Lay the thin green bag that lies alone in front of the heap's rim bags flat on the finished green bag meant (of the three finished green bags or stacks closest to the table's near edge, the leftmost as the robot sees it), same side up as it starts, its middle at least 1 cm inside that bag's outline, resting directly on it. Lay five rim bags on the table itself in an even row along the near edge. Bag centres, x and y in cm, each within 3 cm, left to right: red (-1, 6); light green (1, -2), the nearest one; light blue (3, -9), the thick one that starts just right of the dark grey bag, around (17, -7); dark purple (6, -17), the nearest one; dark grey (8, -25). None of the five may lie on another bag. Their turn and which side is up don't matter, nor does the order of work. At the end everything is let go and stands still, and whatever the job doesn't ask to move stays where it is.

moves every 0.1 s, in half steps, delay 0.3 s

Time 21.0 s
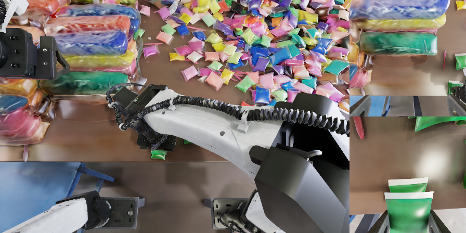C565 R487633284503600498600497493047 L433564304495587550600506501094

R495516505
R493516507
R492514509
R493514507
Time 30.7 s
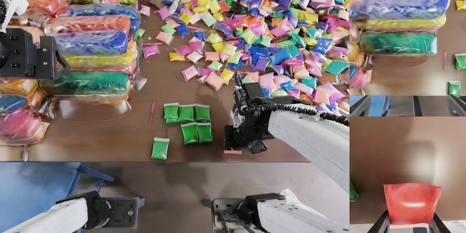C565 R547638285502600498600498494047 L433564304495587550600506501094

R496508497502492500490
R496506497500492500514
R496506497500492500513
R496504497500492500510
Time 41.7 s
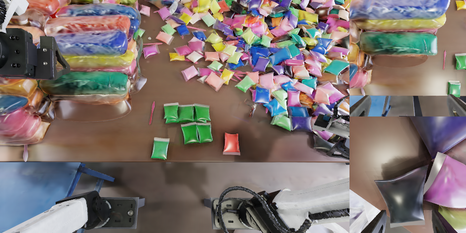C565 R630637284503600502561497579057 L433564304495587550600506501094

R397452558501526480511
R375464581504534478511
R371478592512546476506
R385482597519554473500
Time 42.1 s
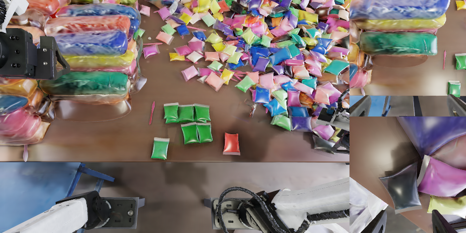C565 R626630287505600501563496578059 L433564304495587550600506501094

R398482593529558474500
R408480592534560475500
R433496576533554481500
R455512564531548487500
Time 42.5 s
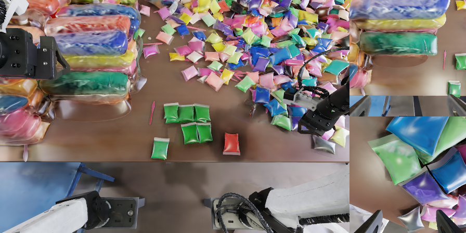C565 R604628303514599502570489570067 L433564304495587550600506501094

R484520538522538491500
R503524521513526494500
R507520509507518497500
R504518503503510496500
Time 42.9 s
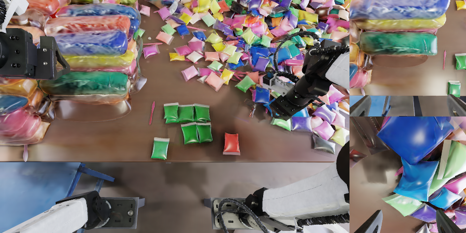C565 R592629315521597509581477554067 L433564304495587550600506501094

R500512500503508496500
R500508500503506496500
R500508498503506496500
R500508498503504496500
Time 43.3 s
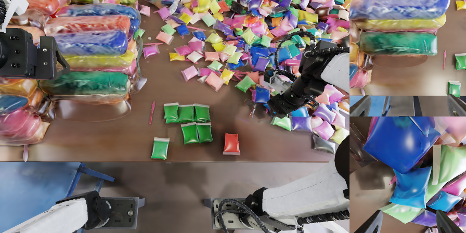C565 R593630317523597510585475547067 L433564304495587550600506501094

R500508498
hold
hold
R498496502
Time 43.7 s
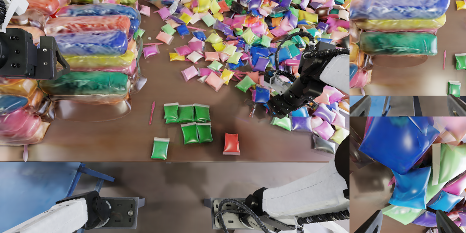C565 R593631317523597510586475545067 L433564304495587550600506501094

R498496502
R496496499
R498496500
R498496500
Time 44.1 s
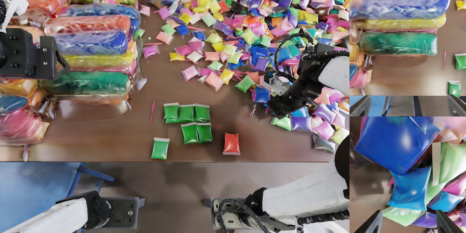C565 R594632317524596510586473544067 L433564304495587550600506501094

R500496500
R500496500
R500496500
R499498506500510500500
R496502510500518500500
R498506512500522500500
R502512514500520500500
R508520513498516500500
R512526512498510500500
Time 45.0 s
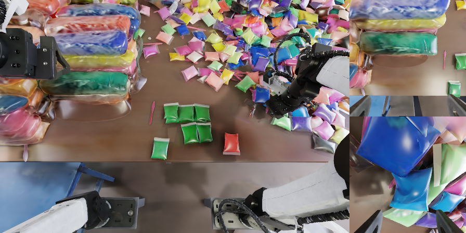C565 R593632317525596510587473541067 L433564304495587550600506501094

R512524514
R514520516
R512520514
R511520510
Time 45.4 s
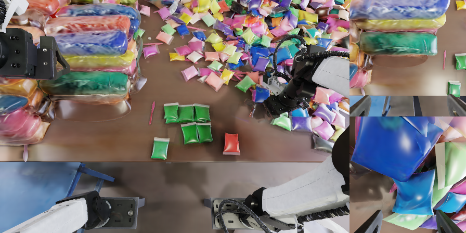C565 R592634317525596508590473536067 L433564304495587550600506501094

R509516508
R509516506
R508516503
R508516503
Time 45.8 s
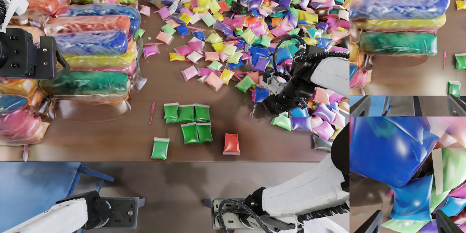C565 R593635318526596509590472535067 L433564304495587550600506501094

R508516503496502501493
R508512503498502502493
R507502505500502500488
R505494507502502500492
